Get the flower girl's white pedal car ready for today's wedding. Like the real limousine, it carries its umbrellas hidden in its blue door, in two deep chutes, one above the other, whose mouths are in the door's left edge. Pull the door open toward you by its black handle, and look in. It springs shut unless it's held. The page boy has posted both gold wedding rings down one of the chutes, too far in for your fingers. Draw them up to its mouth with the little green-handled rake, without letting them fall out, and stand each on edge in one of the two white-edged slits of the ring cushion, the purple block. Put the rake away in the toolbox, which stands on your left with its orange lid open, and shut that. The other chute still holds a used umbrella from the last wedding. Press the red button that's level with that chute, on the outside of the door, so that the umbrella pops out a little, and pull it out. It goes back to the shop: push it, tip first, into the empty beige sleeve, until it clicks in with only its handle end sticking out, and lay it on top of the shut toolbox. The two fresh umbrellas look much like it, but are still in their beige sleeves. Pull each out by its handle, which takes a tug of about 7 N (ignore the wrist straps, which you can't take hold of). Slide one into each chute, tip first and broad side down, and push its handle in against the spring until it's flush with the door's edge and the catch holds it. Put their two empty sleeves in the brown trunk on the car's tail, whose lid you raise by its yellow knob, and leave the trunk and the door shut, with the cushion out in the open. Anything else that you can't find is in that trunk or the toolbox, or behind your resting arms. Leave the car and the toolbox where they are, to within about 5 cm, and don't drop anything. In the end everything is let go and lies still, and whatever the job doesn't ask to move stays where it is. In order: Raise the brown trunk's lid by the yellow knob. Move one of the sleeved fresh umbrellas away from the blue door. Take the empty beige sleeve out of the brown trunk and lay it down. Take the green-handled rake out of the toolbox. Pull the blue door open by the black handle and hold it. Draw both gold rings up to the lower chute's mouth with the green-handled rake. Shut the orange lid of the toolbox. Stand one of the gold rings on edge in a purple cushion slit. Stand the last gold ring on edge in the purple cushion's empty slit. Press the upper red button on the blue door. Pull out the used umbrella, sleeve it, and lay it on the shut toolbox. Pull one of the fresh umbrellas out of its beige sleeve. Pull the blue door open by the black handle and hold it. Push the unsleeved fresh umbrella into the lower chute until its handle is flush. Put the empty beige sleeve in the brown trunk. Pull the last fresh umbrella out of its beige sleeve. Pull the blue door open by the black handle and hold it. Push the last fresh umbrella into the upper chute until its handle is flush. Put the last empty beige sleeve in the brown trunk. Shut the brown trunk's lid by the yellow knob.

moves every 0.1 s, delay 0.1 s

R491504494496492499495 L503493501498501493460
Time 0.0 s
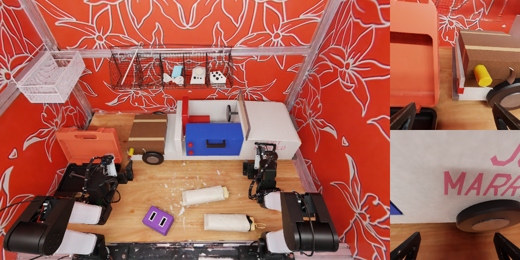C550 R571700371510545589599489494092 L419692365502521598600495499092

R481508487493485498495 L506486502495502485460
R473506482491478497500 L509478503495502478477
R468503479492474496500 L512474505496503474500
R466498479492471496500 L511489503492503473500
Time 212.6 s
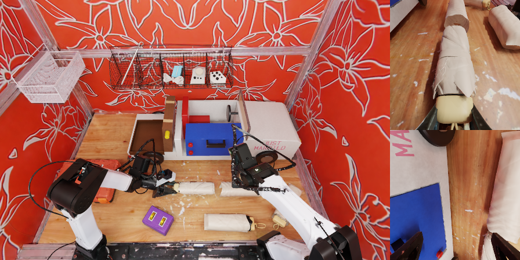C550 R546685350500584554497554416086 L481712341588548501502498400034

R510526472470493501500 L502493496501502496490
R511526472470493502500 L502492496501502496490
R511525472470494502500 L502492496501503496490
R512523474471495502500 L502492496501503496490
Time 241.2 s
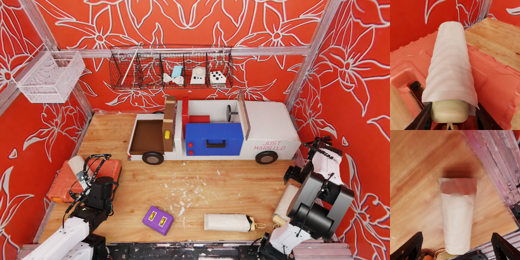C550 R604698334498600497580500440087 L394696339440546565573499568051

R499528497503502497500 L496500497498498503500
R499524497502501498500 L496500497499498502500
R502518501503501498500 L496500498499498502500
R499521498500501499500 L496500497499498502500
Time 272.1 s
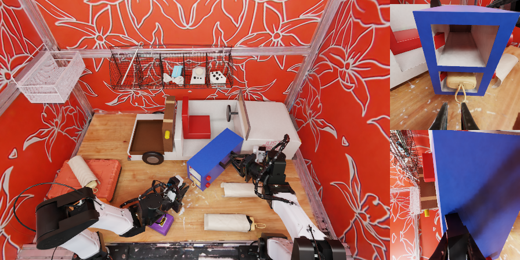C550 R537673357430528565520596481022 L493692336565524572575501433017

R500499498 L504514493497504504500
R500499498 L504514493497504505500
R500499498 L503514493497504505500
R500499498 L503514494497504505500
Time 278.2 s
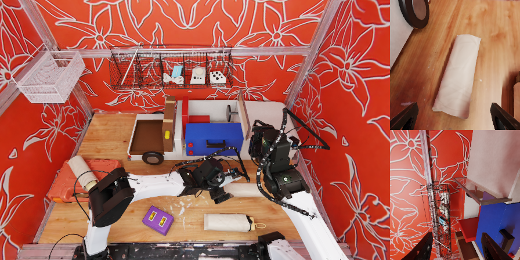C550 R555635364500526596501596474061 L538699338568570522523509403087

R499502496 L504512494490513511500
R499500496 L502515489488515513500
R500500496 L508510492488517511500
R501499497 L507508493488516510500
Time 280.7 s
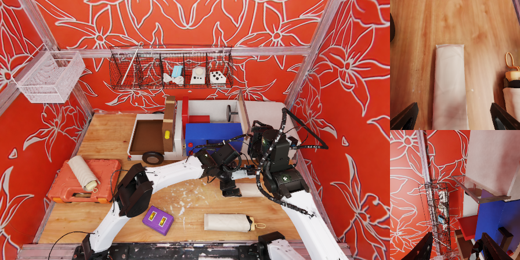C550 R555637364498528596500596472061 L547698339562578498497500400087

L498500504
hold
hold
hold
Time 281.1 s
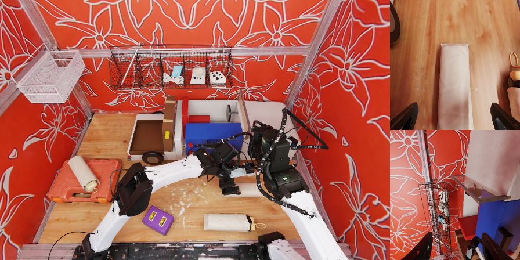C550 R555637364498527596500596473061 L546698341562578499499500400087

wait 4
L500498499
L500498499
L500498499
L504512498500499500500
L509526498
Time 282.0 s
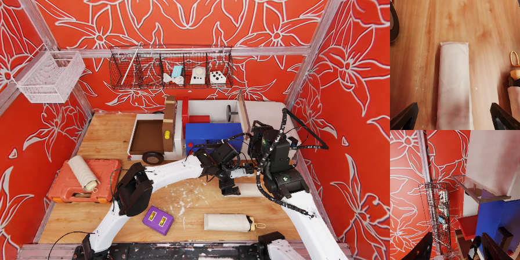C550 R555637364498527596500596473061 L546699340562578499499500400087

L509527498
L509534498498499501500
L508539495497499503500
L506541494496499504500
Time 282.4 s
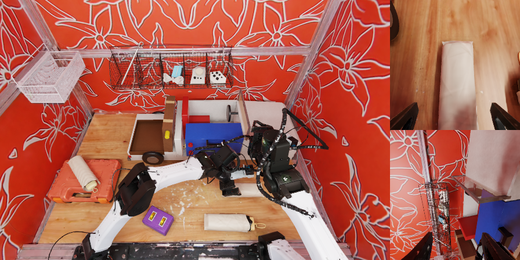C550 R555637364498527596500596473061 L548703341563578501499502400087

L505538493497499504500
L504533494497499503500
L504528495497499502500
L504523495498499502500
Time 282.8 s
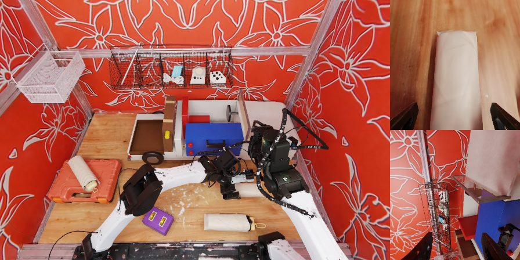C550 R555637364498527596500596473061 L549712341561579500500501400087

L503519495498499502500
L502517495497499502500
L503509497498500501500
L503503500499500499500
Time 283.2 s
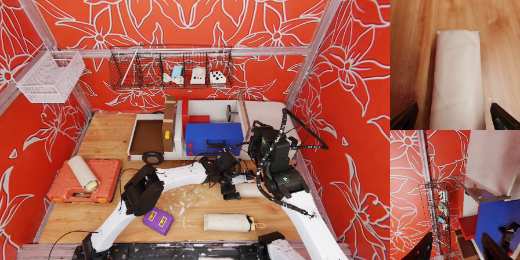C550 R555637364498527596500596473061 L549712341562579501500501400087

L503503500
L503503499
L502504498
L502504498
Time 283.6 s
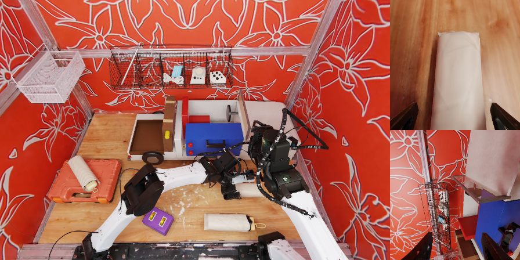C550 R555637364498527596500596473061 L549712341562578501500502400087

L502505498
L502505498
L501505498
L501505498
L502505497
L502505497
L501505497
L501505498
L501505498
L501505498498500501460
L501505498498500501460
L501505497498500501460
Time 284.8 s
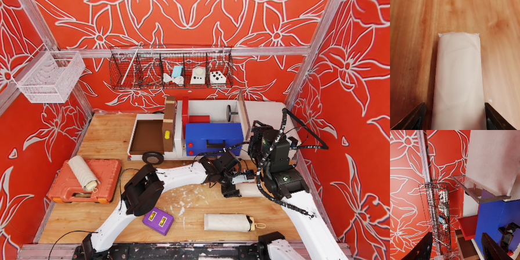C550 R555637364498527596500596473061 L550712341562578501500502400064

L501505497498500501460
L501505498498500501460
L501505498498500501460
R496503498500496496525 L499490498498499501490
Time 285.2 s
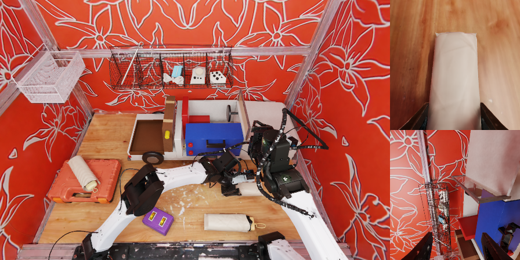C550 R555637364498527596500596473061 L550712341562578501500502400057

R492506496500492493525 L497475499497497500490
R489507495500488491513 L496461499496496500490
R489504496501488492500 L496458499496496500490
R486504495501486491500 L486456504498491498490
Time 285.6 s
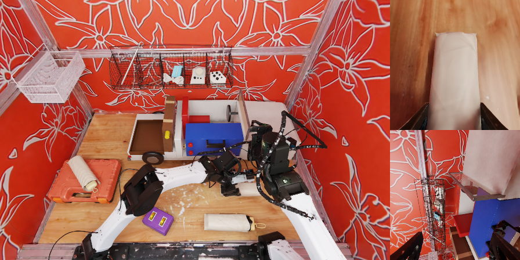C550 R553639363494529596507596472086 L549710341561579500501500400057

R485506494501484489500 L473460510498485497490
R484507493501484489500 L464469513498482498490
R485508492501483489500 L461475516498481498490
R485509491500483489500 L462479515498481498490
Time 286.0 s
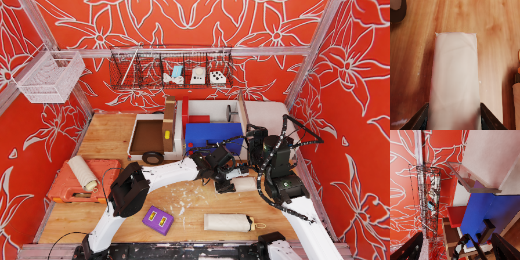C550 R550642361483530594520594473086 L538700343560580507515498401057

R485510490500483488500 L460482511497482499490
R486508491500486490500 L470482509498485498490
R487511490499486490500 L470480508499486497490
R488513490498486490500 L467481506499485498490
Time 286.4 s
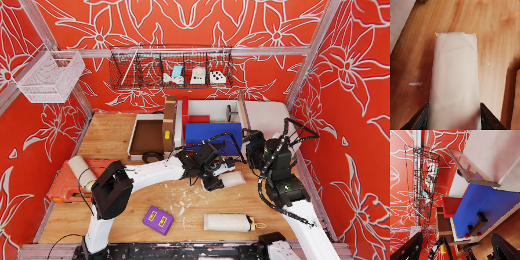C550 R547644359476532592531592477086 L527699344557581513528496404057

R487515488497484489500 L460483504498484499490
R489513490498486491500 L468483505498486498490
R489512489498486491500 L468484505498487498490
R489512489499486491500 L465486503498487499490
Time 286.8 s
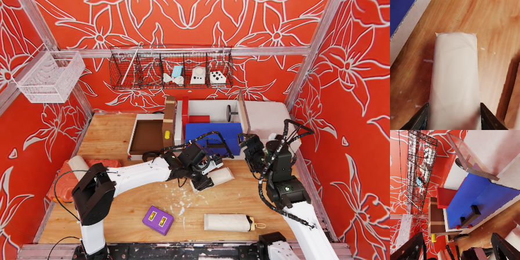C550 R544648356467536587543588480086 L514695345555581519541494409057

R488512488499486491500 L458488500497486501490
R489510489499488492500 L466488500497488501490
R490510489499488492500 L465489499497488501490
R490510488499487492500 L461492497496487501490
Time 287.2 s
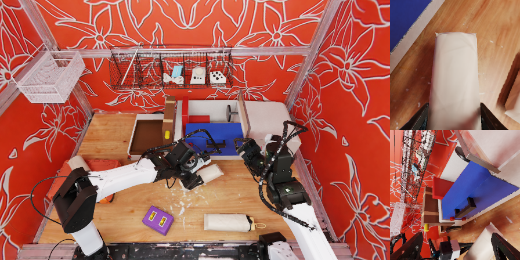C550 R542650354462539584551585484086 L504692345553582524550493413057

R489511487499485491500 L453495494495486503490
R491510489498487493500 L461493496495488502490
R490510488499487492500 L462491497496488501490
R490510487499487492500 L460493495495487502490
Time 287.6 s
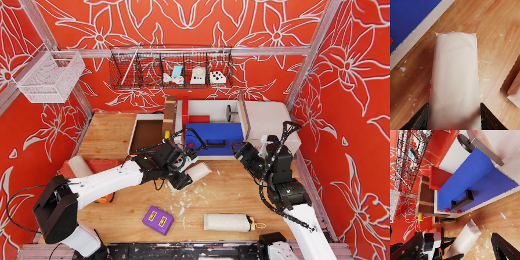C550 R540653351456542579558580489086 L492689344549583527559491420057

R489510486499486491500 L453494493495485502490
R491509488499488493500 L462494494495488502490
R490509487499487493500 L461494495495487501490
R489509487499486492500 L460494496495487501490
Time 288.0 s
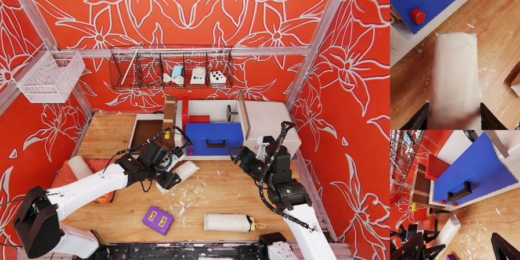C550 R539656349452546575565576495086 L480686343546583531568490428057

R487509485499484491500 L453495495494485502490
R490507488499487493500 L465495495495489502490
R489505488499486493500 L466494496495488501490
R488504487499485493500 L463496497494487500490
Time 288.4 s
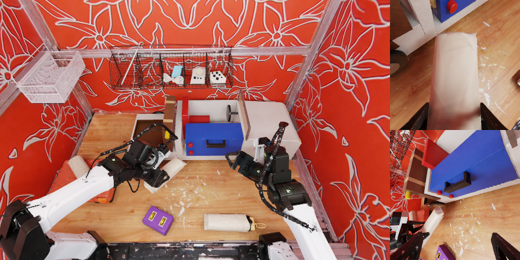C550 R537659346449551569571570501086 L469683343541584535577489437057

R487503486500484492500 L455494499494484500490
R487501485501483492500 L457488505496483498490
R487501485501483491500 L463485510497483497490
R488501485501483491500 L467483514497483496490
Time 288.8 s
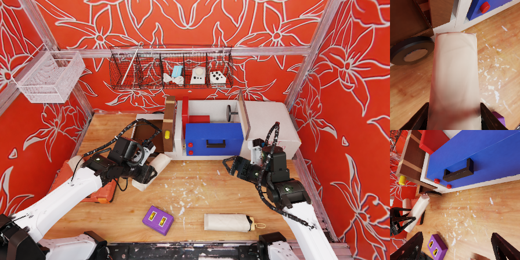C550 R535662343445556562576564510086 L455680346535584541586488451057

R488504483500482491500 L472484523497482497490
R489505482500482490500 L476484531498481497490
R489505483500483491500 L481490531498483498490
R490505484500483492500 L485496535498483498490
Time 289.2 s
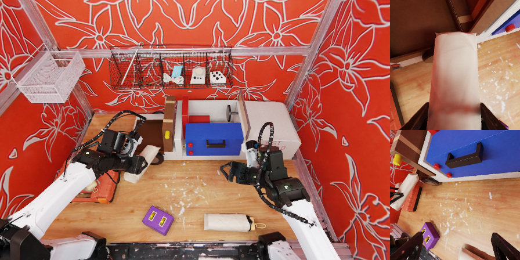C550 R533664339443562554580555521086 L446676354529584546593485468057

R491505485500485492500 L489495540499483498490
R491505485499485492500 L493491548501482498490
R492502488499487494500 L495490542503485498490
R495503489500488493500 L500492541503486498490
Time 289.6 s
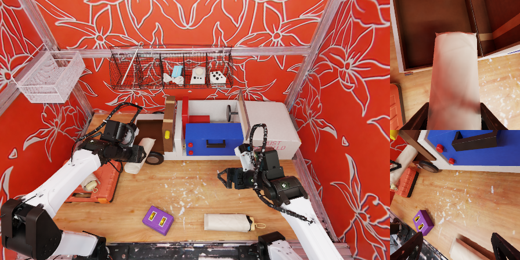C550 R531668335442567546582548532086 L443677365523585548597484482057

R495504489500488492500 L504494542502487498490
R495505487500487491500 L509495550501487498490
R496504490499489492500 L508496542501489499490
R497504490499489492500 L511499539501492499490
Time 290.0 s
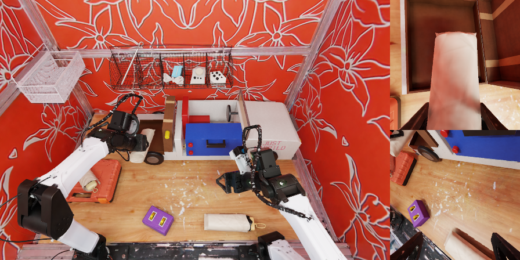C550 R529670332443572540581542540086 L443677377518584550598483493057

R496505488499488492500 L515501537501494499490
R495506486499487491500 L519503542501495499490
R495509484499484489500 L521511542500497500490
R496511483499482487500 L521516539
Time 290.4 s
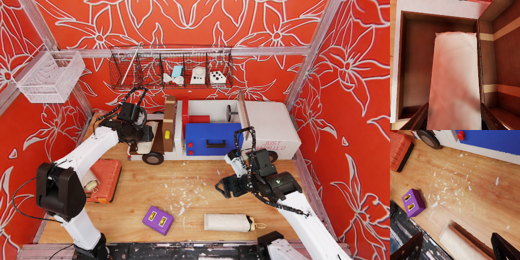C550 R528673329445577533580535549086 L447678389516584551598483497057

R496513482499480485500 L518521529499499500490
R497513481498479485500 L515524520498499499490
R498513481498479485500 L510520520502498499490
R499513481498480484500 L507515525506497499490
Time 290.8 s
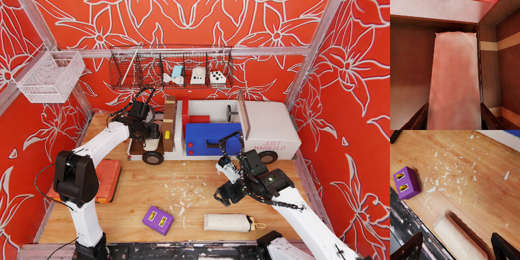C550 R526678325451585522573525564086 L452686397516586549599483498057

R500514481498479484500 L507510517513497499490
R500514481498480484500 L505510506516496499490
R502513483498480484500 L504507500513496499490
R502513482498480484500 L504499500508497499490
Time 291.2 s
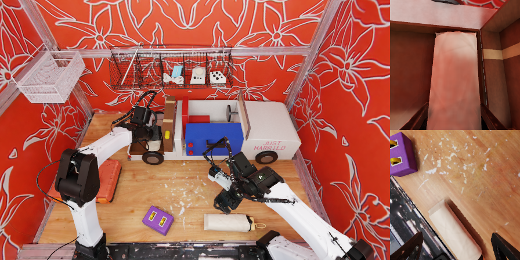C550 R525684319463592511559514580086 L453691400515579560599483497057

R504512483498480484500 L503496503504497499514
R504512483498480484500 L503496503502498499512
R505507488498486488500 L503496502502498499511
R505506489498487489500 L503496501
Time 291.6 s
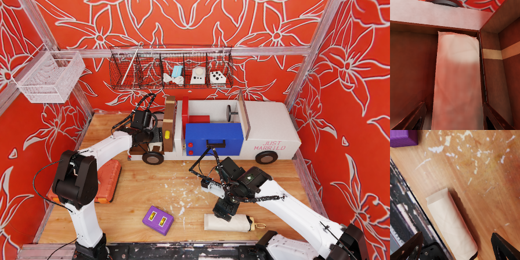C550 R525689315474596505545507589086 L453691400515577562599483498069

R505505490498488489500 L503496501
R503505488497487489500 L502497501
R503503491497491492500 L502497500
R504502491497492493500 L502497500
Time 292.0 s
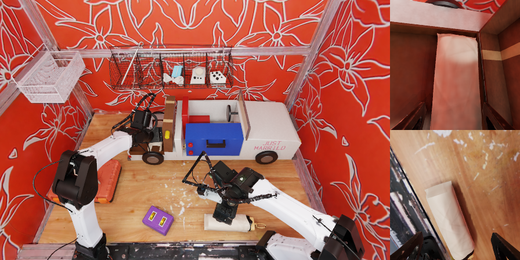C550 R525691313483599503535503594086 L453691400515577562598483498069

R503502491497492493500 L501498500500499500500
R502503489496491492500 L501498501
R503504488495491491500 L500499501500500500500
R503502491496493493500
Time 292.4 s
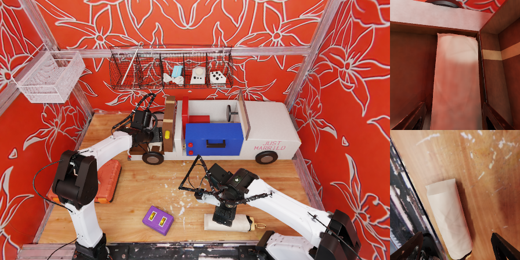C550 R525693311489599501526501596086 L453691400515577562598483498069

R503499493496496495500
R503497494497498497500
R503496494497499497500
R503497494497499498500
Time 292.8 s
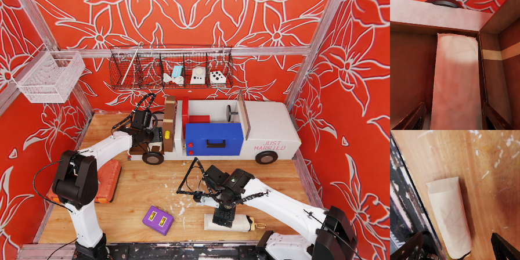C550 R525694311491600501524501597086 L453691400515577562598483498069

R503497494496499498500
R503497494496499498500
R503497494496499498500
R503497494496499498500
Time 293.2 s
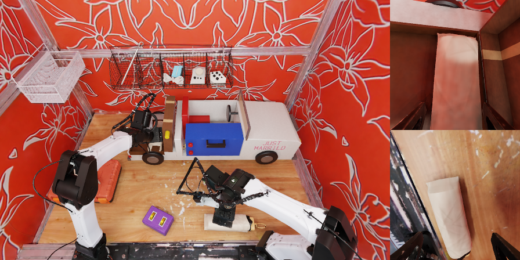C550 R525694311491600501523501597086 L453691400515577562598483498069

R503497494496499498500
R503497494496500498500
R502497494496500498500
R503497494496500498500
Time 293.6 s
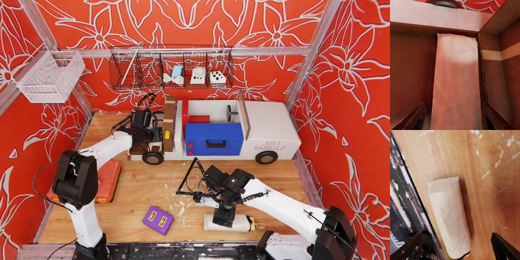C550 R525694311491600501523501597086 L453690401515577562598483498069

R503497494496500498500
R503497494496500498500
R504501490496494493500
R505505486496488488500
R506509485496484486500
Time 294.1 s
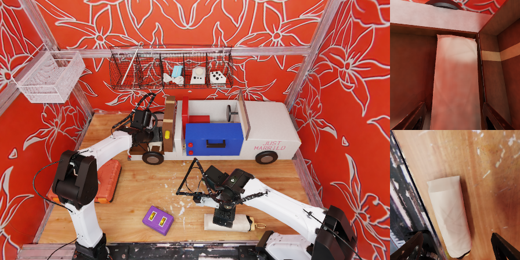C550 R525695309495600500519501598086 L453690401515577562598483498069

R507509486496484486500
R508506490497487488500
R507503492498492491500
R506500495498495494500
